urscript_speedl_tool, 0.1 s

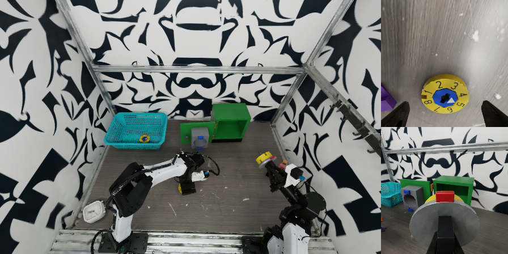R 346 621 312, -42 -5 91, 91 1 42, 14. L -11 831 311, 2 100 1, 25 0 -97, 89. Camera 873, 1 76 65, 100 -1 0

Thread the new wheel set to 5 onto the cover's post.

speedl(in_tool([0.000, 0.000, 0.000, 0.00, 0.00, 0.00]), a=5) # right
rq_move(255) # right
speedl(in_tool([0.002, 0.003, 0.024, 0.00, 0.00, 0.00]), a=5) # left
rq_move(13) # left
